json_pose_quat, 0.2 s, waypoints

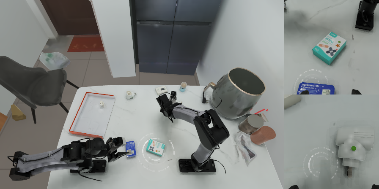R 354 -199 69, 59 -27 -76, -32 -94 9, 80. L 58 84 166, 21 -84 -50, -96 -26 3, 47. Camera -166 -24 980, 57 2 -82, 0 -100 -3
{"right": {"position": [0.354, -0.199, 0.069], "rotation": [0.097, 0.927, -0.137, 0.335], "gripper": 0.080}, "left": {"position": [0.058, 0.084, 0.166], "rotation": [0.312, 0.694, -0.521, 0.388], "gripper": 0.047}}

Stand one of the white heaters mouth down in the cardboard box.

{"right": {"position": [0.344, -0.217, 0.076], "rotation": [0.117, 0.926, -0.147, 0.328]}, "left": {"position": [0.057, 0.084, 0.166], "rotation": [0.313, 0.695, -0.521, 0.384]}}
